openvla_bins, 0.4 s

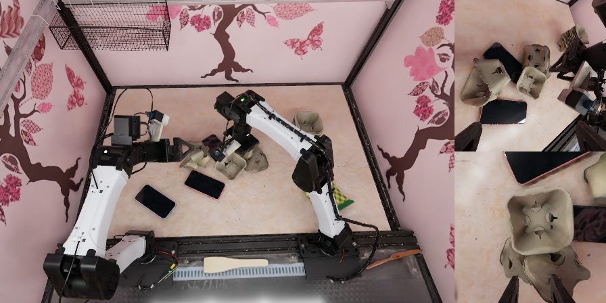R 42 -2 895, -3 53 85, -68 -63 37, 29. L -151 -8 782, 62 -8 78, 78 -3 -62, 92. Camera 917, 0 -49 -87

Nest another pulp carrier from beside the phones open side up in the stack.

122 133 132 128 126 121 77 128 128 128 128 128 128 254
